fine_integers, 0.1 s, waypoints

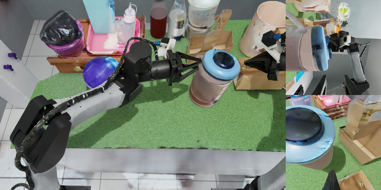R 415 -323 190, 34 76 -55, 91 -41 0, 0. L 368 -137 249, 19 -98 -6, 5 -5 100, 31. Camera 4 -4 783, 44 4 -90, 2 -100 -4
41452,-32253,19012,-19983,-12996,-10813,0,36754,-13684,24909,16198,1917,1200,3111

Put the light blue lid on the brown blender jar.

41472,-32254,19013,-19982,-13005,-10822,19,36834,-13553,26515,16001,1822,1402,3182
